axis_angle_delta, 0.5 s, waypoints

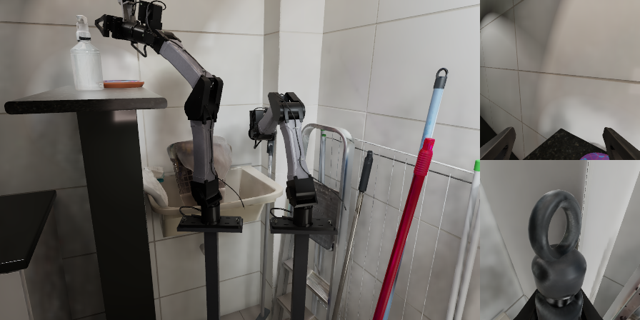R 551 -76 209, 88 -45 -13, -45 -89 -1, 31. L 198 510 641, 44 86 25, 89 -46 0, 91. Camera -948 10 476, 96 4 -26, 5 -100 0

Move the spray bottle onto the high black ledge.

right position: 1.4 0.9 -0.5; rotation: 0.52 0.16 -0.84 1.0; gripper: 0.0
left position: 2.8 -0.1 2.8; rotation: 0.75 -0.38 -0.54 8.7; gripper: 9.2
